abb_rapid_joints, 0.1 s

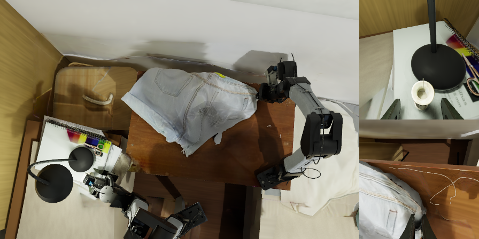R joints -23 105 60 -41 -22 11, 321 -297 22, 21 32 -93, -51 -78 -38, 10. L joints 36 99 22 52 1 0, 318 460 58, 74 52 -43, 58 -81 1, 55. Camera 208 132 1248, 14 -7 -99, -43 -90 0
T_ROB_R: MoveAbsJ [-22.8,105.1,60.1,-40.7,-21.9,11.3], vmax, fine, tool0;
T_ROB_R: g_MoveTo 9.8;
T_ROB_L: MoveAbsJ [36.0,98.9,21.6,51.9,0.5,-0.2], vmax, fine, tool0;
T_ROB_L: g_MoveTo 55.0;

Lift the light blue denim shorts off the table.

T_ROB_R: MoveAbsJ [-22.8,105.1,60.0,-40.6,-21.9,11.4], vmax, fine, tool0;
T_ROB_R: g_MoveTo 0.0;
T_ROB_L: MoveAbsJ [36.0,98.7,22.6,52.4,0.5,0.0], vmax, fine, tool0;
T_ROB_L: g_MoveTo 56.1;
